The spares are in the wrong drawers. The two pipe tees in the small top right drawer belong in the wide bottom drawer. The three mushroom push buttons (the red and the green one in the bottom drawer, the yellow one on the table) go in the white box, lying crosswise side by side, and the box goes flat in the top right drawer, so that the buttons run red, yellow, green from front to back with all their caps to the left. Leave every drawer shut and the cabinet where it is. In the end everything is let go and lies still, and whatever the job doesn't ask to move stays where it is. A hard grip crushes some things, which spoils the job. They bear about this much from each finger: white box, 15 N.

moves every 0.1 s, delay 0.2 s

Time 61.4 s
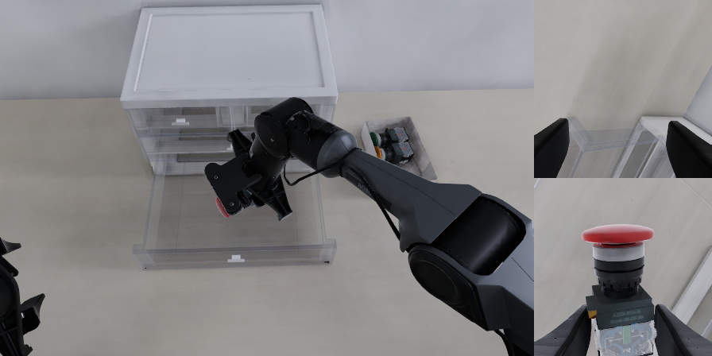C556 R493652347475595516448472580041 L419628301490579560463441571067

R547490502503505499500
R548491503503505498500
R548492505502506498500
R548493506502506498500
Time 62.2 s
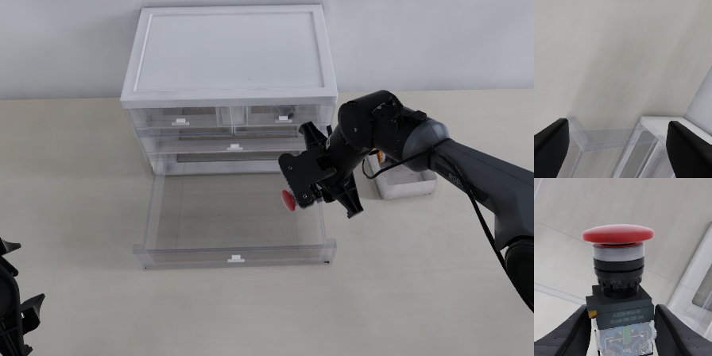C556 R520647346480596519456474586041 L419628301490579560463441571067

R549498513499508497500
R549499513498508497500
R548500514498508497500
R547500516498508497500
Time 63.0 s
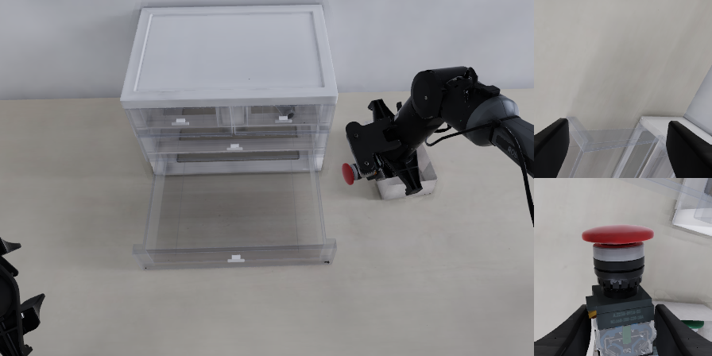C556 R550646357487597521473476593041 L419628301490579560463441571067

R532504513498505498500
R527504511499504498500
R524504510499504498500
R523504511499504498500
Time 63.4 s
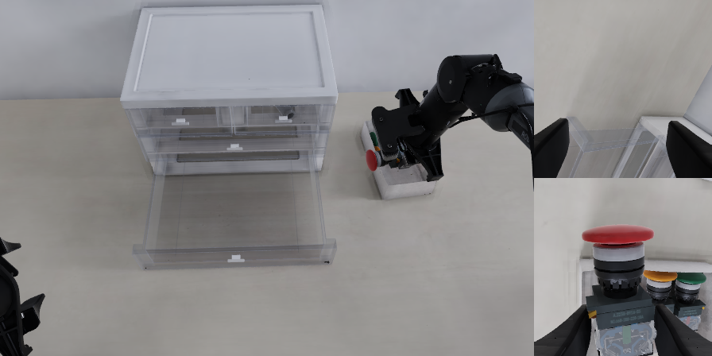C556 R560647363489597520480478595041 L419628301490579560463441571067

R521503510499503498500
R519503508499503499500
R517502505
R515503504
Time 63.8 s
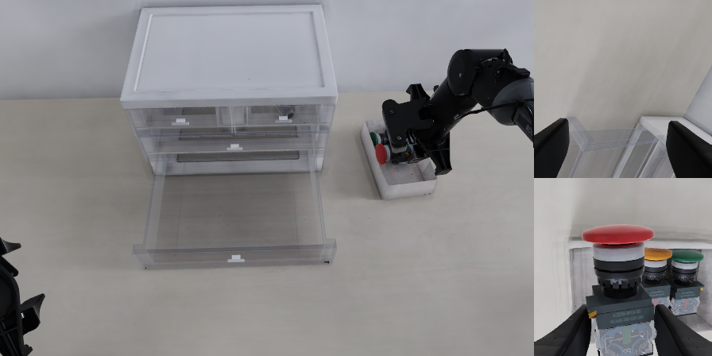C556 R565647367491597520484478596041 L419628301490579560463441571067

R514503504499502498500
R513503505
R513502505
R511502503
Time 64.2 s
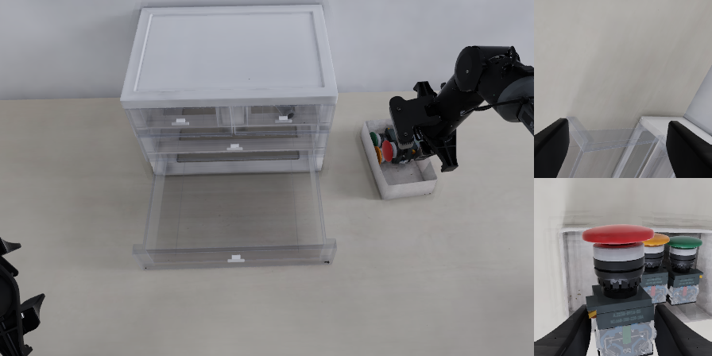C556 R569648369491598520485478597041 L419628301490579560463441571067

R510502501
R508502500
R507502500
R507502500
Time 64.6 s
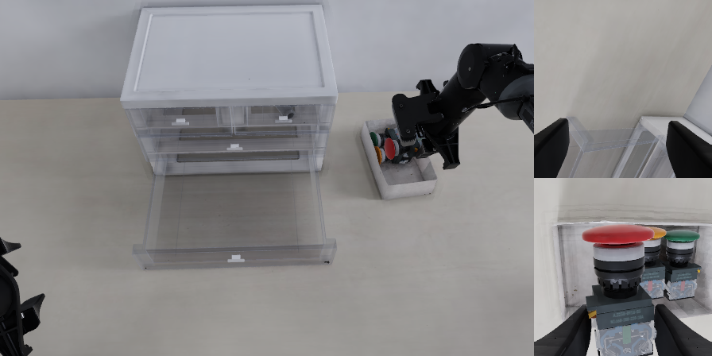C556 R570648370491598520487479597041 L419628301490579560463441571067

R507502500
R506502499
R503501499
hold
hold
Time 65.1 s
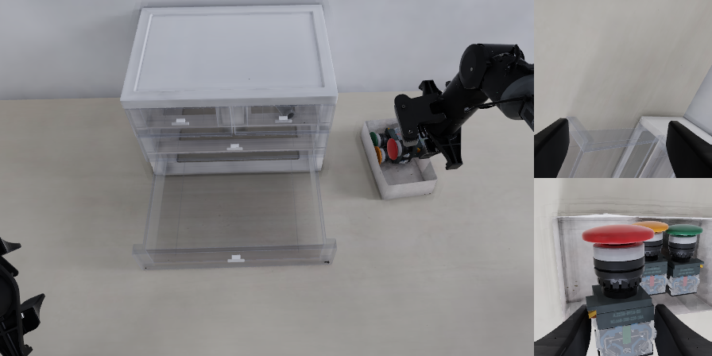C556 R572648370492598520487479597041 L419628301490579560463441571067

hold
R501515500497500500500
R502528500495499500500
R502528501495499500500
R501527501496499500500
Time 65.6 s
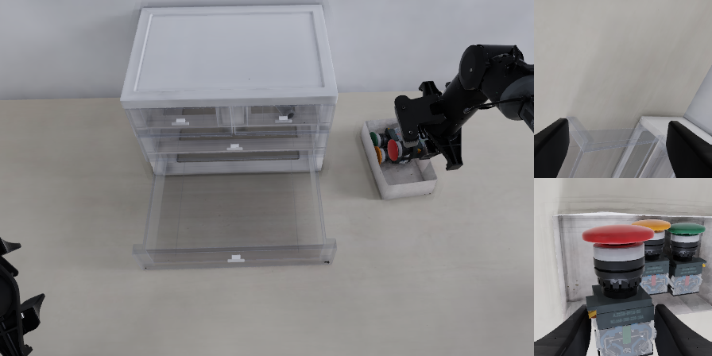C556 R572650370493598518486481597041 L419628301490579560463441571067

R500522502497500500500
R500519503497500500500
R499512504
R499509503
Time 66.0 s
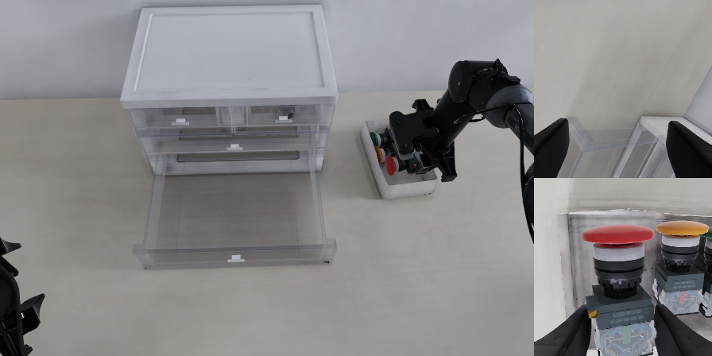C556 R573660368493599511485488598041 L419628301490579560463441571067

R499508503500500500500
R499509503
R499510503499500500500
R499509503
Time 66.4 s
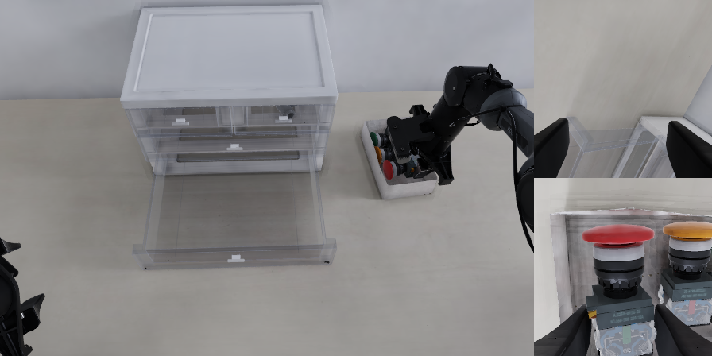C556 R573663368493599508485491598041 L419628301490579560463441571067

R499508504
R499508503500500500500
R499505504
R499503504
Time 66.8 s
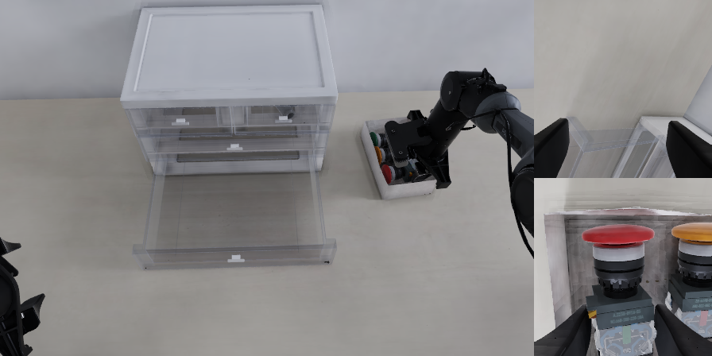C556 R573666368493600506485493599041 L419628301490579560463441571067

R499500504
R499499504
R499499503
R499499503
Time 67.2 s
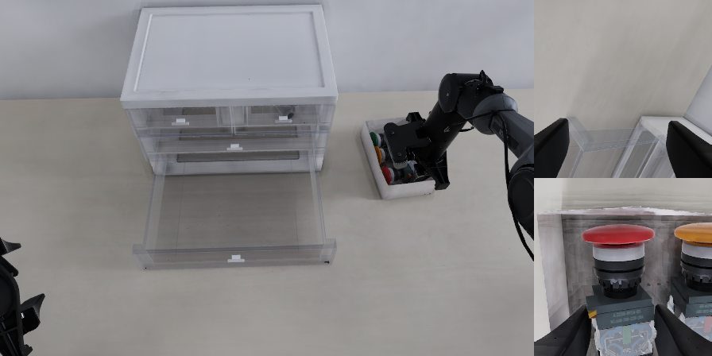C556 R573668368493600506485494599041 L419628301490579560463441571067

R499499502
R499499502
R499500502
R499499502
R499499501
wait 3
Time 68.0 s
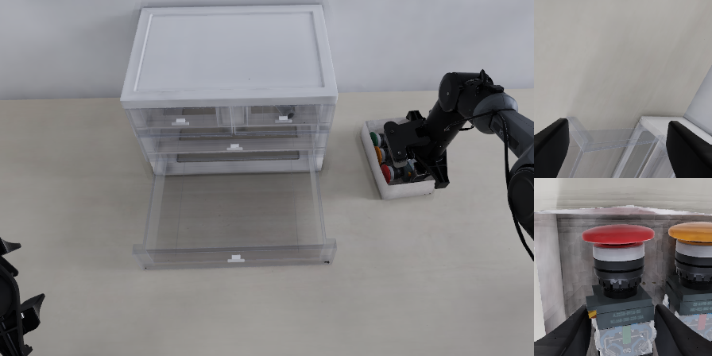C556 R573667369493600507485492599041 L419628301490579560463441571067

R499501500500500500514
R499500500500500500507
hold
hold
hold
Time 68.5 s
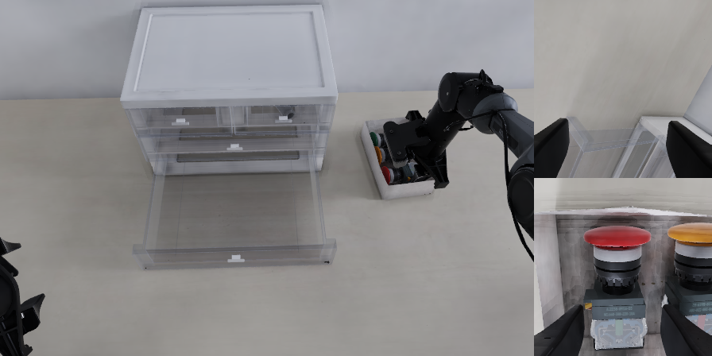C556 R573667369493600507485492599049 L419628301490579560463441571067

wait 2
R500488499502500500500
R500476500504500500500
R500459500508500500500
R499447499510500500500
R483447493511506500500
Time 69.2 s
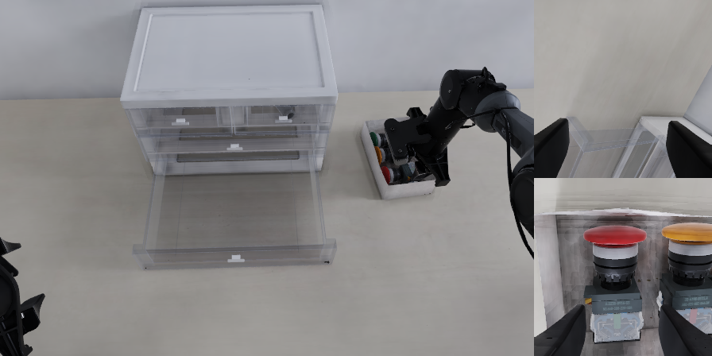C556 R573664370493599510485490598048 L419628301490579560463441571067

R468453488512513500500
R458466485510517501500
R456476485509518503500
R466484488507516503500
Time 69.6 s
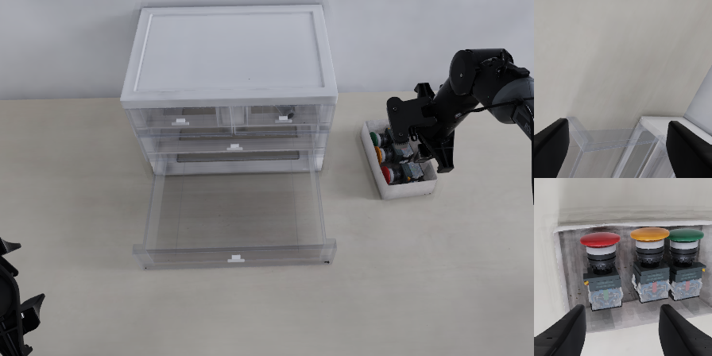C556 R567647368495597523492477597048 L419628301490579560463441571067

R469485489507517504500
R469484490508519505500
R476487492507515504500
R474486492508516506500
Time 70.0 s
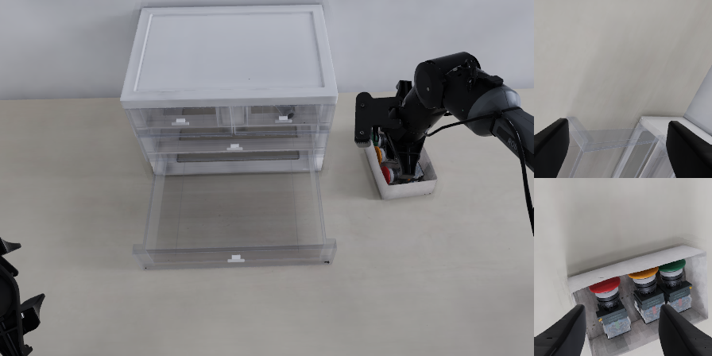C556 R554642364498595531510469595048 L419628301490579560463441571067

R471485491508517507500
R470484492509520510500
R468483492509521511500
R469484493509521512500
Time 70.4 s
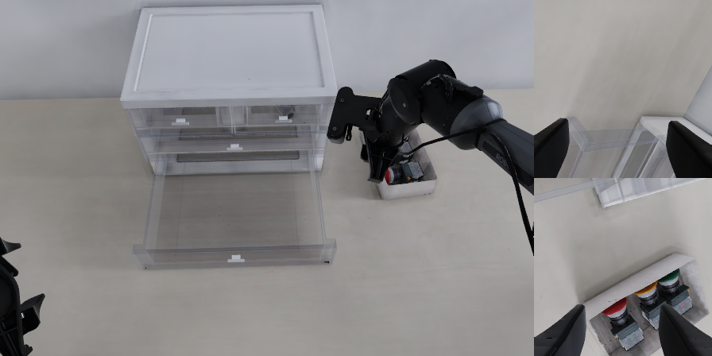C556 R546638362499592538526464589048 L419628301490579560463441571067

R472484494509521512500
R474485495508521513500
R475485495508521513500
R476485496508521514504
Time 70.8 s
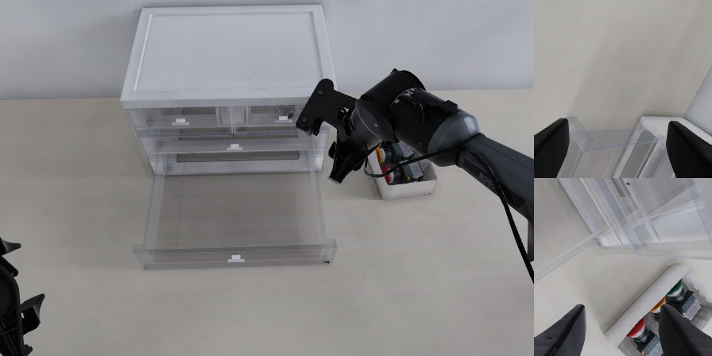C556 R533633359498588548552460576048 L419628301490579560463441571067

R477485498508520514500
R477484499508520515500
R477482500508520515500
R477482501508520516500
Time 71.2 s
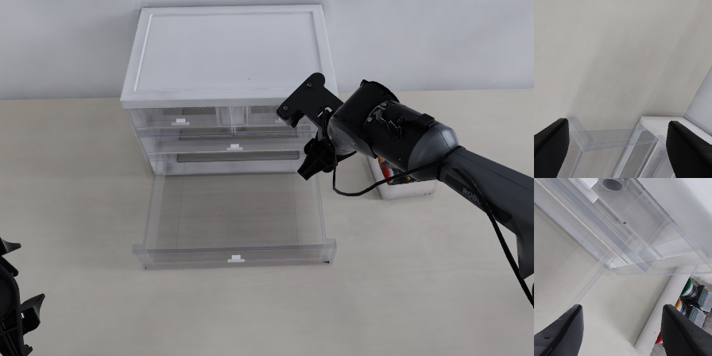C556 R526631357499584554570462560051 L419628301490579560463441571067

R479484502507519515500
R481488502506519515500
R482490502505519514500
R489495501503514509500
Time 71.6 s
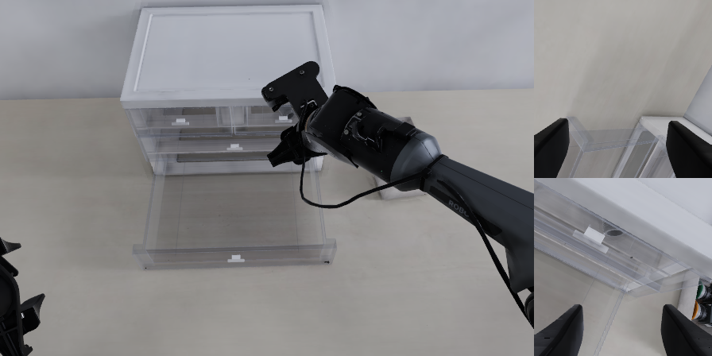C556 R516625357497578562588473538051 L419628301490579560463441571067

R491496501503513508500
R492496501503512508500
R492496502503512508500
R496497502502509505500
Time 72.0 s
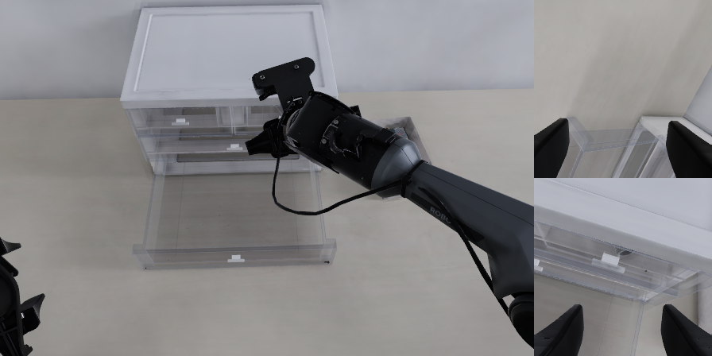C556 R511623357498575566596483523051 L419628301490579560463441571067

R496498501502507504500
R496498501502507504500
R496497502502508505500
R496497502502508505500
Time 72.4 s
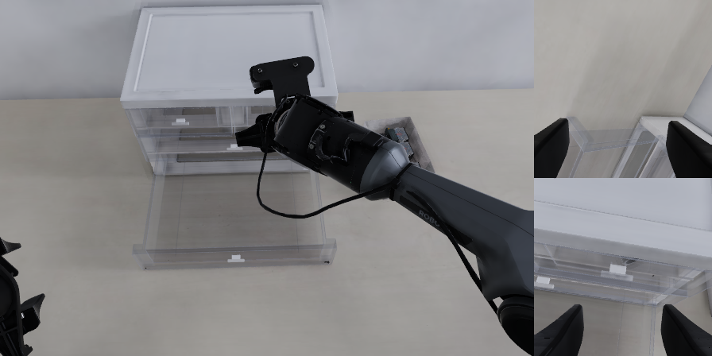C556 R508621358498573569599490513051 L419628301490579560463441571067

R495497502502508505500
R498499501501506503500
R500500501501504501500
R503501501
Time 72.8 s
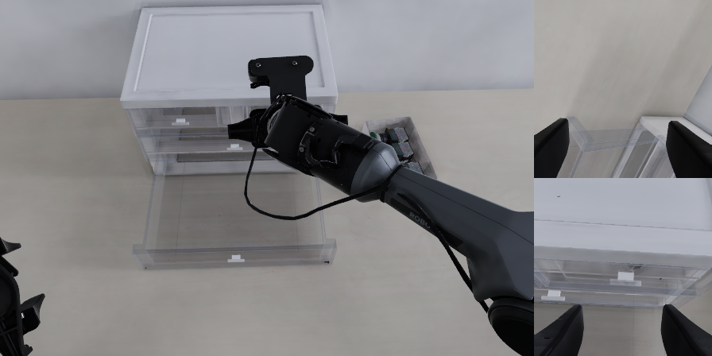C556 R505620358499571571600497505051 L419628301490579560463441571067

R503501501
R503501501
R503502500
R503501500
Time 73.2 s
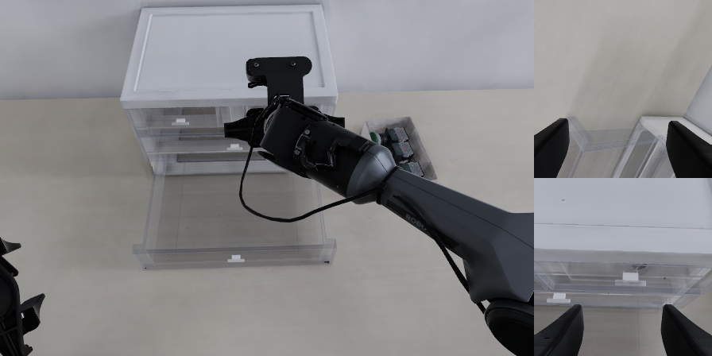C556 R505620358499570571600498504051 L419628301490579560463441571067

R502501500
hold
hold
hold
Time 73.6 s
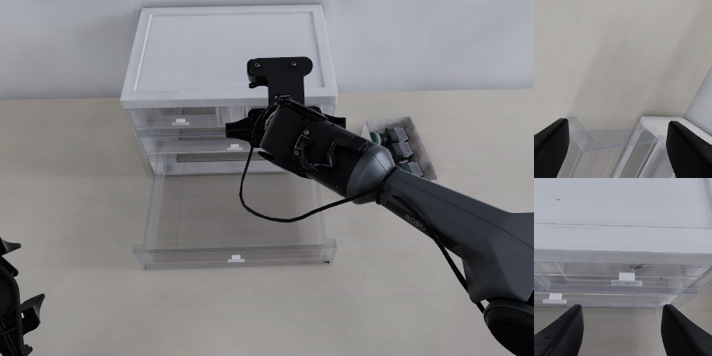C556 R505620358500570571600497503051 L419628301490579560463441571067

R501509508
R502515514
R502518518
R502515519
R501507514
R500504512
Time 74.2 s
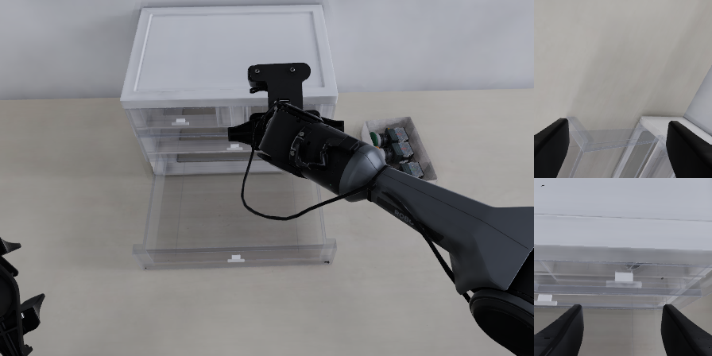C556 R506625361502571570600495503051 L419628301490579560463441571067

R499502511
R499503511
R499503511
R499503511
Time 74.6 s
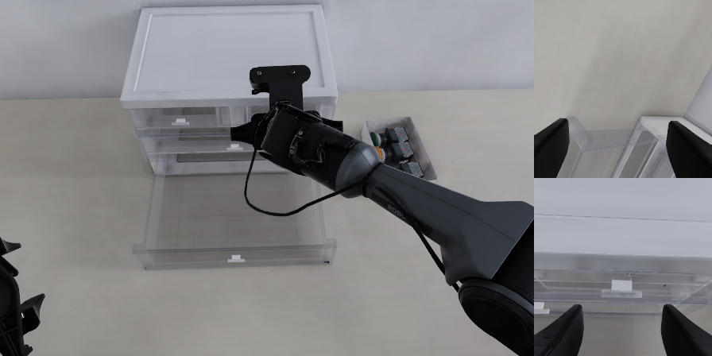C556 R506628363502571570600495503051 L419628301490579560463441571067

R499503511
R499502511
R500500509
R500498507
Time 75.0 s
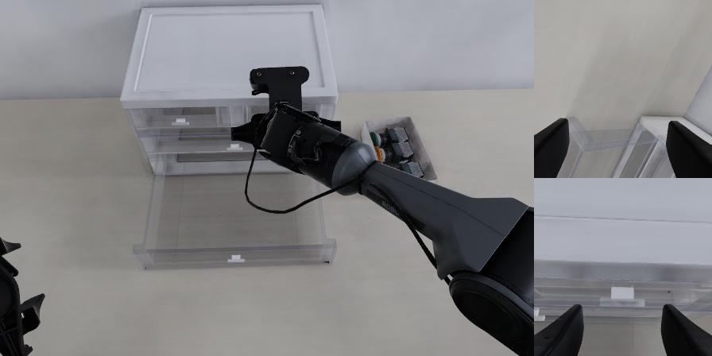C556 R506631366502571570600495503051 L419628301490579560463441571067

R499496505501499501494
R499496504501499501494
R499496504501499501488
R500498503500499501488
